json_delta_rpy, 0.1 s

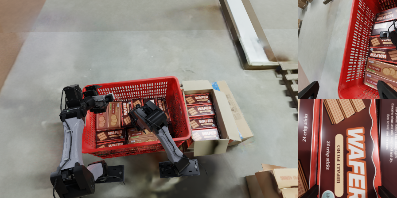R 354 1 172, 51 3 -86, 8 -100 1, 76. L 352 167 545, 67 -44 -60, -72 -20 -66, 91. Camera -86 -44 1294, 47 -2 -88, -7 -100 -1

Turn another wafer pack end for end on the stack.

{"right": {"position": {"x": -0.3, "y": 0.6, "z": 2.0}, "rotation": {"roll": 0.2, "pitch": -0.2, "yaw": 0.1}, "grip": 0.78}, "left": {"grip": 1.00}}
